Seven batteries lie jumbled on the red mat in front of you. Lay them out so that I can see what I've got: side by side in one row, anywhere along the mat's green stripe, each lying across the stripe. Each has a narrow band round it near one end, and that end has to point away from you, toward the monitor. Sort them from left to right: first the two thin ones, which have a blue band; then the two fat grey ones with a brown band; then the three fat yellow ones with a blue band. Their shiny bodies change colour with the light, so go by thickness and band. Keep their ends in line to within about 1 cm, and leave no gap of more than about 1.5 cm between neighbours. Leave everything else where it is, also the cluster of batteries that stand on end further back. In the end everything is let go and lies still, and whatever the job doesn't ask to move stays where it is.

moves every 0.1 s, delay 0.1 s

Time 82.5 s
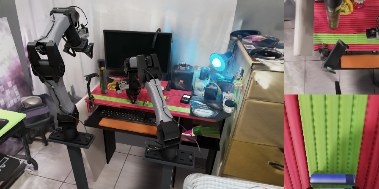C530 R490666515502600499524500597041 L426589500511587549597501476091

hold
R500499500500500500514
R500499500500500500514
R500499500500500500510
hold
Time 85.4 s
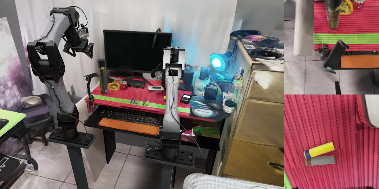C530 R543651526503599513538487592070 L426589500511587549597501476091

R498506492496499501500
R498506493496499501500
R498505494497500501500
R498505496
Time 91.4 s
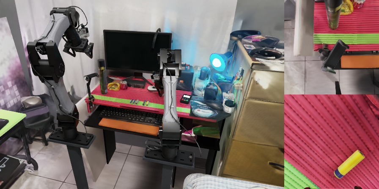C530 R534657520500600504586498551046 L426589500511587549597501476091

R461482496503582513490
R461482495502584513490
R461482495501585514490
R461482495501586514490
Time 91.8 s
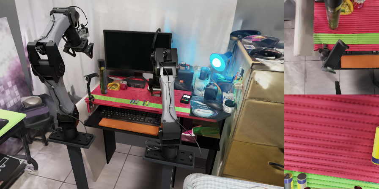C530 R522657517496600504597505477046 L426589500511587549597501476091

R462481495500584514490
R463482496499581513490
R466482497499575513490
R469483496499570512490
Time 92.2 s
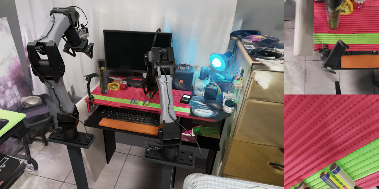C530 R511657515491599505552509415046 L426589500511587549597501476091

R474486496498561511490
R477488497498554510490
R482496498498541507490
R486502498497530505490
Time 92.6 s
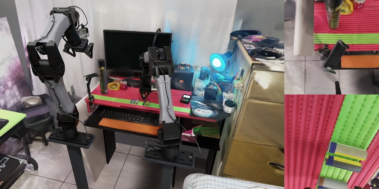C530 R504657514488599507496506400046 L426589500511587549597501476091

R491505498497519503490
R494508498497511502490
R496508498498506501490
R496507498498503501490
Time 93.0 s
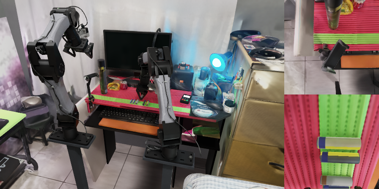C530 R502658514487599507477504403046 L426589500511587549597501476091

R496506498
R496505497
R496504497
R496504498
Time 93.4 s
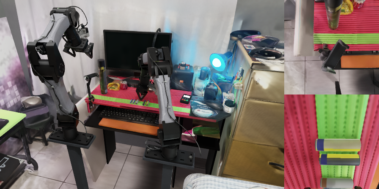C530 R502658514487599507475503403046 L426589500511587549597501476091

R497504497
R497504497
R499503498
R500502498
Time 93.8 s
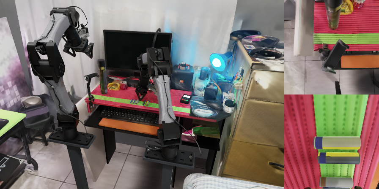C530 R501659514486599507475503403046 L426589500511587549597501476091

R501502497
R501502498
R501501498
hold
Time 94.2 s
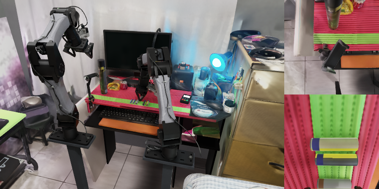C530 R501660513486599506475502403046 L426589500511587549597501476091

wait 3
R500503500499499500490
R499507500
R499512500497499499490
R499515500497499499490
R499514501497499499490
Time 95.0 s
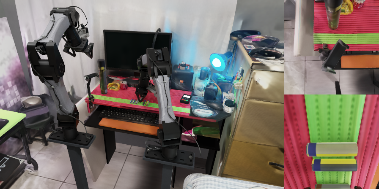C530 R501662512487599503475500403046 L426589500511587549597501476091

R499508503
R498503504
R498499505
R498498505
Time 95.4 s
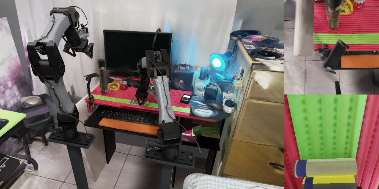C530 R501666512488599500475497403046 L426589500511587549597501476091

R498498504
R499498503
R499499503
R499499503
R499499503
R499498503
R499498503
R499498503
R500498502
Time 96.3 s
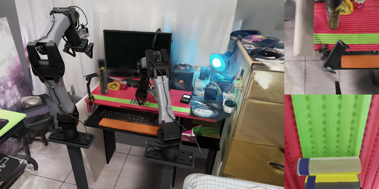C530 R501666512487599501475498403046 L426589500511587549597501476091

R500498502
R500498501
hold
hold
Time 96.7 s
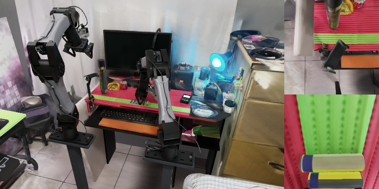C530 R500666513487599502475498403046 L426589500511587549597501476091

hold
R501500499499500500514
R500500499499500500514
R500500499499500500510
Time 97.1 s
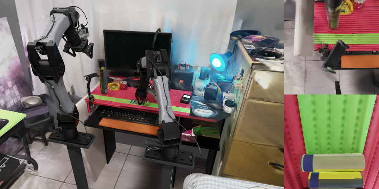C530 R500666513487599502475499403054 L426589500511587549597501476091

R501501498
R501502497
R501502497
R501485498502500500500
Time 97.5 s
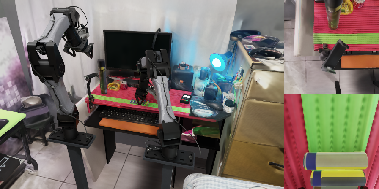C530 R500666513487599502475499403058 L426589500511587549597501476091

R501469498505501501500
R501461499507501502500
R500452499510501503500
R508455501509500501500
